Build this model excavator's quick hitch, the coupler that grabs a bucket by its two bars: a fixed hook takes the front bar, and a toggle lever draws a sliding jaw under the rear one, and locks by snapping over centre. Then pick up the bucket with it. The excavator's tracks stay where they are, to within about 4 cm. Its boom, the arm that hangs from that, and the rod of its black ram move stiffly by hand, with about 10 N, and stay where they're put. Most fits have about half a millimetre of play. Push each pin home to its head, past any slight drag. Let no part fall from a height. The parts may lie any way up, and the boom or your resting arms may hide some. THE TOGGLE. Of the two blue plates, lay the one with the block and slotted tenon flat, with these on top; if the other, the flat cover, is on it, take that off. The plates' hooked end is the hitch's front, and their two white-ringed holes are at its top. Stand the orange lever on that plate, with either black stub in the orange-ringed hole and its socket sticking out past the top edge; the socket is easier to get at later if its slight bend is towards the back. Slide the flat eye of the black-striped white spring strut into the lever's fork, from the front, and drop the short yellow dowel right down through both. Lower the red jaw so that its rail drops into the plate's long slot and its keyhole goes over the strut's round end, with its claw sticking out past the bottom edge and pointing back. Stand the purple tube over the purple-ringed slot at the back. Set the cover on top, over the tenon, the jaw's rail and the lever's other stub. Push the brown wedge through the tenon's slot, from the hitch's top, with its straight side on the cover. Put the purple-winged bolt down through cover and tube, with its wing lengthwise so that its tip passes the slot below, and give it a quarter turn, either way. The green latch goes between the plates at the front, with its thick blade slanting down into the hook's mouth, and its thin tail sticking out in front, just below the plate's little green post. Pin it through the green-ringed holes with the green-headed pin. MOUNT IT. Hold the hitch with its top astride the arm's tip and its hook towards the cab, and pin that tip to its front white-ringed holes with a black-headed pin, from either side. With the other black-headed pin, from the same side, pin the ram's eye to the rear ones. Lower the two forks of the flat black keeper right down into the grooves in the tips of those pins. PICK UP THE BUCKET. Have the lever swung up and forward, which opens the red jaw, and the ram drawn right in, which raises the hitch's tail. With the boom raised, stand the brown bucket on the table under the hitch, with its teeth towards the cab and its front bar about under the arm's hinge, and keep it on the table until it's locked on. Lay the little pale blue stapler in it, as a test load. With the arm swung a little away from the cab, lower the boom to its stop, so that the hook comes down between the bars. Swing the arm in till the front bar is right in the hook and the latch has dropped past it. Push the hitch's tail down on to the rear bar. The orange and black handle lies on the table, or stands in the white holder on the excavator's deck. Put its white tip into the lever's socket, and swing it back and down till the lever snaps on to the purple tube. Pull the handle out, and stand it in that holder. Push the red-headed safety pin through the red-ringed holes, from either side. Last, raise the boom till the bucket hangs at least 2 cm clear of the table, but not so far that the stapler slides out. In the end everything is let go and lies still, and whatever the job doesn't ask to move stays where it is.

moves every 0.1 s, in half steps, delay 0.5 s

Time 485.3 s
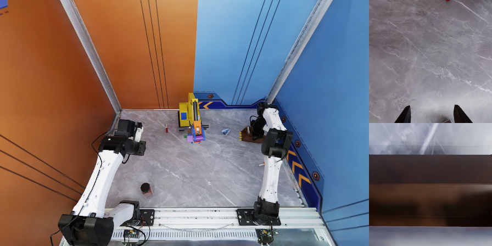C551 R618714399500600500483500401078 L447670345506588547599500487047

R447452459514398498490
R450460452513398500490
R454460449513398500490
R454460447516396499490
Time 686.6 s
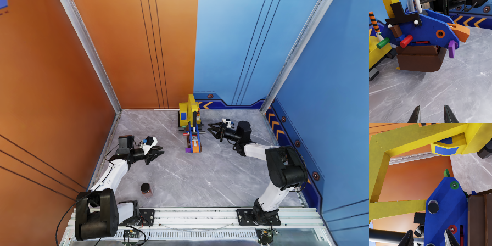C551 R537670382412506547498599483034 L475678347588529537538500408027

R508506502
R510506503
R509506504
R507504503
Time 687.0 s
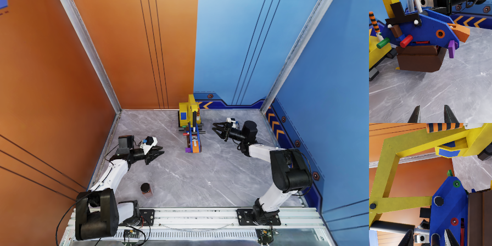C551 R542669381412506547498599484034 L475678347588529537538500408027

hold
hold
hold
hold
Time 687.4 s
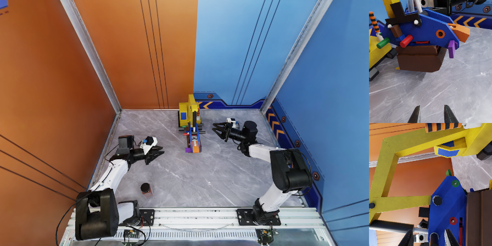C551 R542669381412506547499599485034 L475678347588529537538500408027

hold
hold
hold
hold
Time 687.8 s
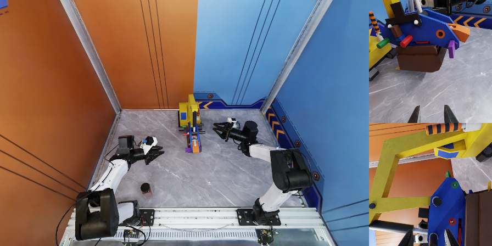C551 R543669382412506548499599485034 L475678347588529537538500408027

hold
hold
hold
hold
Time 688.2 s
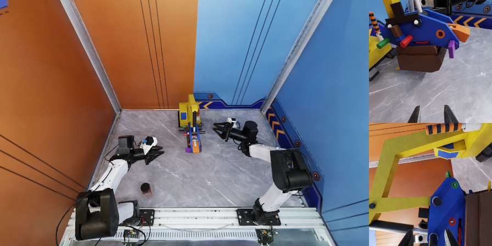C551 R543669382412506548499599485034 L475678347588529537538500408027

hold
hold
hold
hold
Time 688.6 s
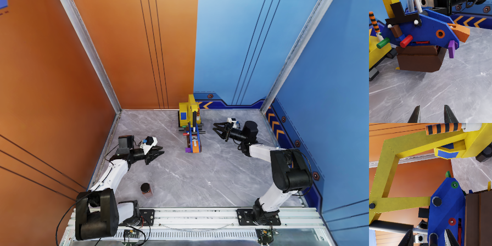C551 R543669382412506548499599485034 L475678347588529537538500408027

done
